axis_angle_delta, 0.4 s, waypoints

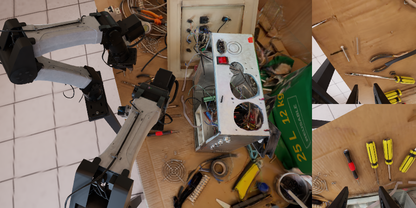R 203 32 105, 5 6 -100, 39 92 7, 48. L 161 272 82, 13 -3 -99, 93 -33 13, 25. Camera 146 -170 817, 10 34 -94, 96 -28 0

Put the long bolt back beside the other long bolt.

right position: -0.1 0.0 0.1; rotation: -0.32 0.60 0.74 0.3; gripper: 4.8
left position: -1.7 3.0 -0.5; rotation: 0.32 0.41 0.85 15.5; gripper: 2.6
